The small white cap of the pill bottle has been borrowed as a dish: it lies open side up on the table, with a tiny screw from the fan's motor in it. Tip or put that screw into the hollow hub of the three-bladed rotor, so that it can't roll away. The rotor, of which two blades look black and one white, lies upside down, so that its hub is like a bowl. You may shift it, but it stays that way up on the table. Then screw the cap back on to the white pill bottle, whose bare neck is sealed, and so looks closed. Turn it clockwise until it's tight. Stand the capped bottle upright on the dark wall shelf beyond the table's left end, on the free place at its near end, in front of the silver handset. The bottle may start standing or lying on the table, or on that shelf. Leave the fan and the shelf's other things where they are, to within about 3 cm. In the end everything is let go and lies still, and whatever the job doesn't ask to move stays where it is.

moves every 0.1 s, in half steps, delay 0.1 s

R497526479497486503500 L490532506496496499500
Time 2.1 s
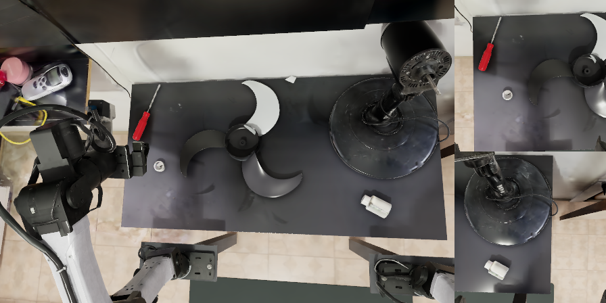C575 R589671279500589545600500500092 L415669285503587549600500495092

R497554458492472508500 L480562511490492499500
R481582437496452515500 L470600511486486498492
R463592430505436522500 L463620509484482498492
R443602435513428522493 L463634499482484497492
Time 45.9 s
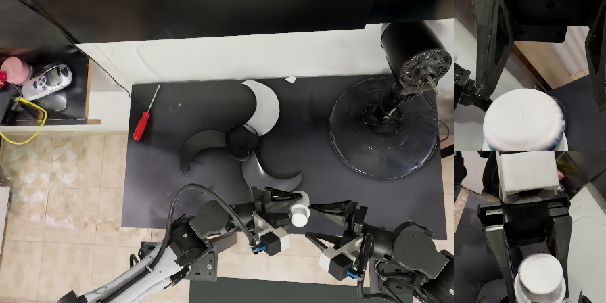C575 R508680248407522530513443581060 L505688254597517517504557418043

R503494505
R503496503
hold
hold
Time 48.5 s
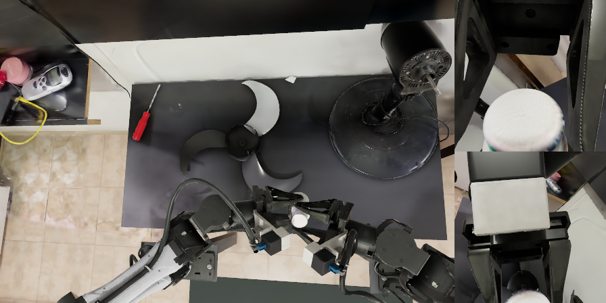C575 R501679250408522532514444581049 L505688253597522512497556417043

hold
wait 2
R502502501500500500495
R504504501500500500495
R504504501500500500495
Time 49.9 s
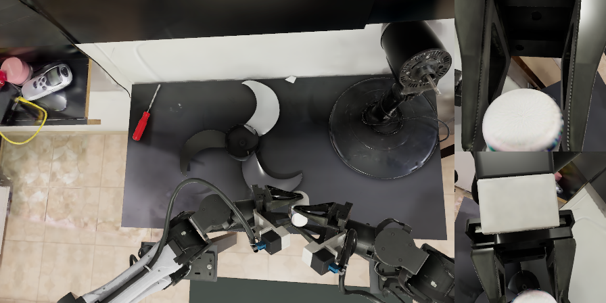C575 R501679250408522531514444582033 L505688254597522513498556417043

R502504501500500500495 L501504496
R501508502499508502508 L501502498499494496490
R502512507500516508500 L501502498498488491490
R503516511498528514500 L498506501497478487490
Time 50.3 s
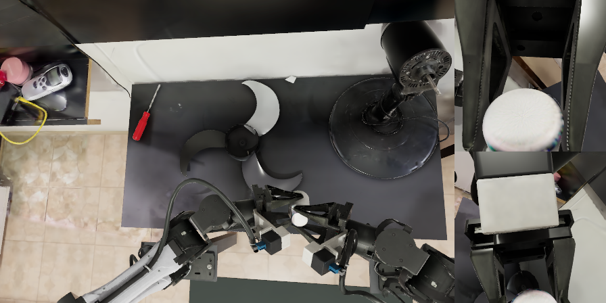C575 R501679250408520533516443581033 L505687254597520514500558418043

R503524511493536517500 L496514501494472484490
R505520514492542521500 L495510503492468481490
R507518514490546522500 L495510505491466479490
R507518514489548524500 L495510505491464479490
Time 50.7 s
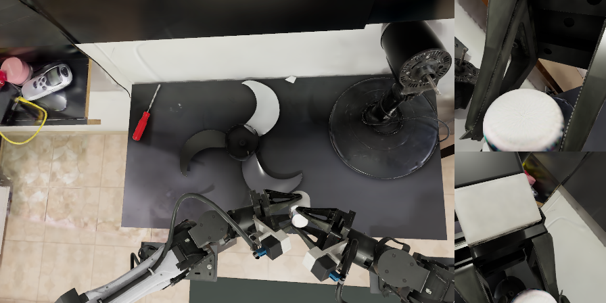C575 R501678249412508546534443575034 L506686254596510525515558420043

R510514515489550526500 L493512511491460479490
R511522521488550524500 L492520516490460483490
R513530522487546519500 L491526520491460487490
R512532518489538511500 L489528520491466494490
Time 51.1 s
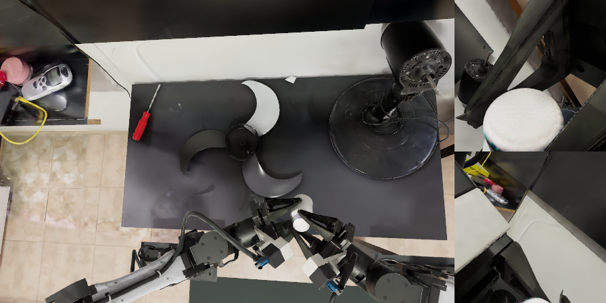C575 R501676249422493563558452566034 L507684252592497539534554423043

R513530514490528506500 L487524519493472496490
R510526509491518502500 L485518517495480497490
R507524506492510500500 L486514515497486497490
R505522505494508498528 L486510513496488499490
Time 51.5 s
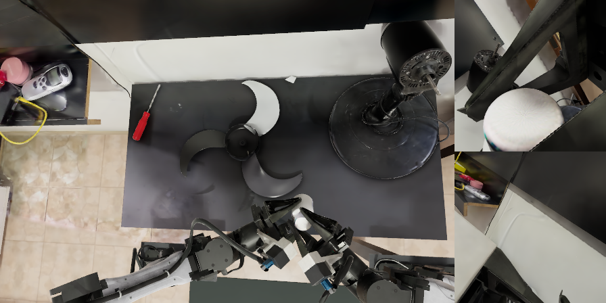C575 R501677250431492571567456560033 L507686253589495546542552425043

R505520505494506498528 L487510511496488499490
R499522502495504497514 L487508509497492497490
R497522497 L493504504497496497490
R497520497 L496504501
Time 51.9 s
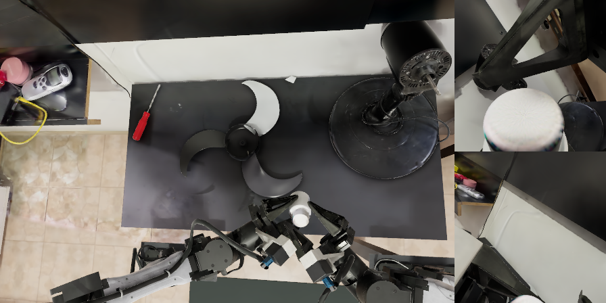C575 R502678251434492574570458558060 L505688255586496551545552427043

R497514497
R497510497
R499506498 L501496496
R499504498 L501496498
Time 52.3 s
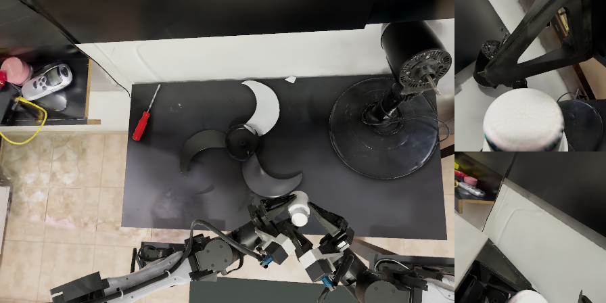C575 R502679251434493574570458558060 L505688255586496551546551427043

R499504498 L501496498
R498504499 L501494498
L501494498
L500494500
L500494500
L500494500
L501494498
L501494498
L501494498
L500494500
R508508492 L500494500
R517512484 L500494500
R528520474 L498494501
R535522470 L497492505
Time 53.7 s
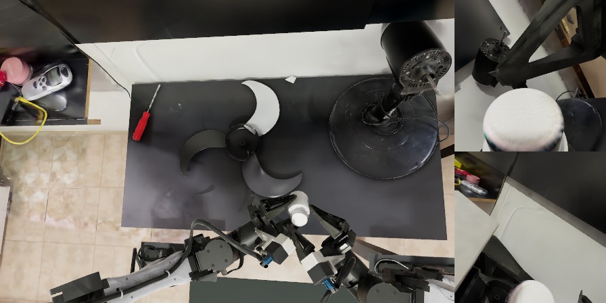C575 R504681249433494574569458559060 L505689255586497551546551427043

R536520474 L475492531501496498490
R534512482 L454494558499492498490
R527494491500506506500 L424508583495482497490
R524474496501508513500 L409536594489474501490
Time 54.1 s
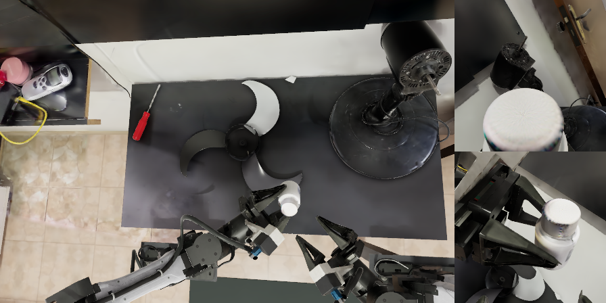C575 R508688244430498572564453561060 L498683262582490556554549431043

R516470502500508515500 L395558592483466502490
R511472505499506512500 L388562588480460499490
R509470504499504512500 L378560579479456494490
R507470504499504512500 L370558577479452492490
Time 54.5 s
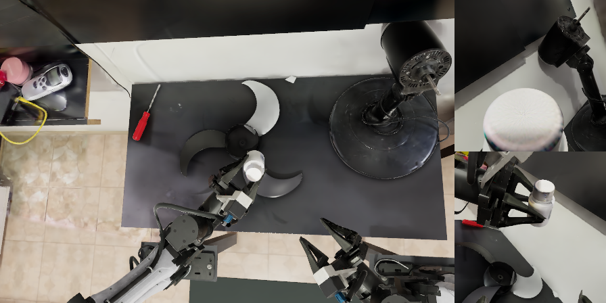C575 R509689243431497573565453559060 L479684279566489574571542443043

R507466504498504514500 L363558571480448491490
R505468503498504514500 L362560569478448490490
R505470503498504514500 L357560564476446488490
R502474501499502510500 L353560563474446487490
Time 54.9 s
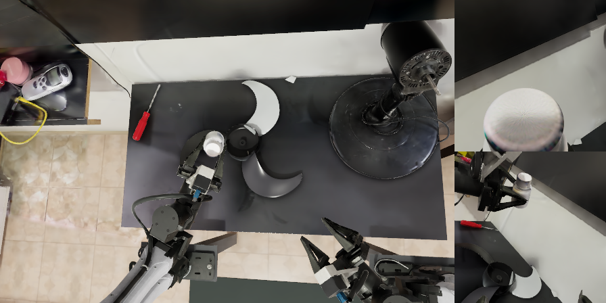C575 R510687243432496574567454559060 L456687291540488591588533466043

R500480500500500508500 L351564562473446487490
R498482499500500506500 L349562562473448487490
R498486499 L350548560475450485490
R498488499 L350530560480452482490
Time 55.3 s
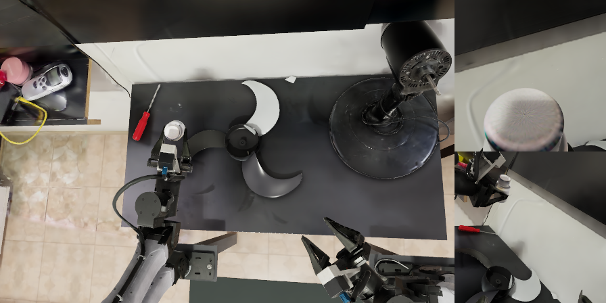C575 R511686243433494574568456558060 L430693301509497600597523492043

R498490499 L349518553484456481490
R498494499 L348528549480458480490
L349534541481460478490
L348532536483462479490
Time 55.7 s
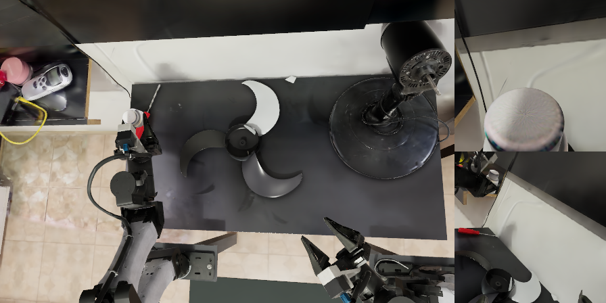C575 R510685243433493574569457558060 L404693309481503598597514519043

L345534529485464477490
L345538523487466478490
L344544519487468478490
L345550517487470478490
